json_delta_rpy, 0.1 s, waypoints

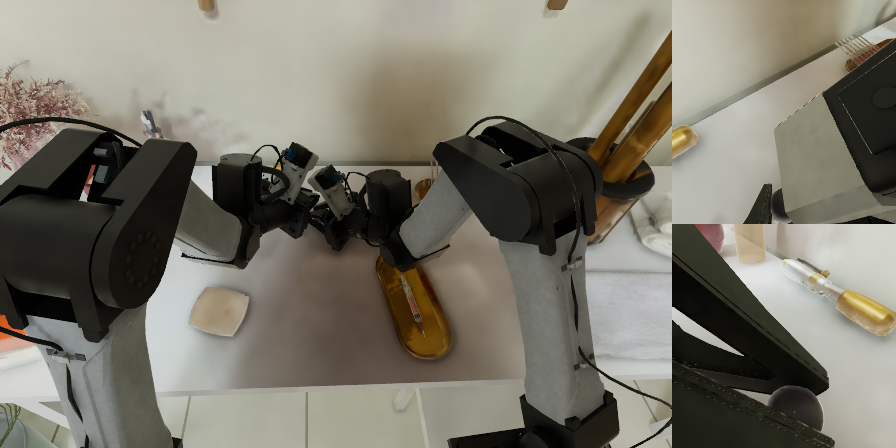R 446 24 14, 58 74 -34, 79 -61 2, 16. L 441 23 67, 64 -67 -38, -73 -69 -1, 15. Camera -45 57 558, 64 -11 -76, -13 -99 4

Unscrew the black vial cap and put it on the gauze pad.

{"right": {"position": {"x": -3.7, "y": -4.7, "z": -1.7}, "rotation": {"roll": -0.7, "pitch": 1.1, "yaw": -2.0}, "grip": 0.00}, "left": {"position": {"x": 2.1, "y": 2.5, "z": 3.2}, "rotation": {"roll": -0.4, "pitch": 0.0, "yaw": 0.9}, "grip": 0.00}}
